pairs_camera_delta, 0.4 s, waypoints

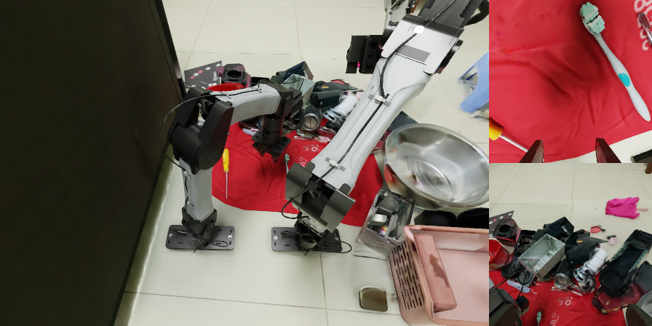R 276 -235 532, 4 -42 91, 100 2 -3, 92. L 81 -20 799, 1 59 80, 81 46 -36, 45. Camera 730, -2 -59 -81

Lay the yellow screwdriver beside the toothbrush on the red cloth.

R: position x=+0 y=+0 z=+0 | L: position x=-130 y=-31 z=+37 rotation rx=-0.7 ry=-18.2 rz=-24.8 grip=+1
